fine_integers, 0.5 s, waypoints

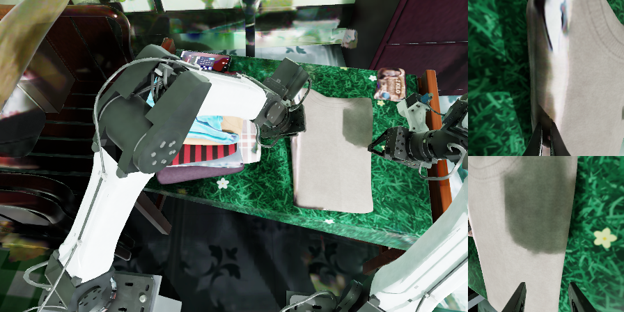R 362 -324 72, 36 43 -83, 3 -89 -45, 45. L 419 -128 50, 31 -39 -86, -1 -91 41, 9. Camera -17 -60 686, 48 10 -87, 11 -99 -5
36201,-32364,7223,-26331,811,-4924,4549,41868,-12787,4982,26855,786,4360,915

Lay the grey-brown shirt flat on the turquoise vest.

36327,-31221,3866,-26316,975,-4853,4644,41872,-12788,4985,26853,786,4362,0
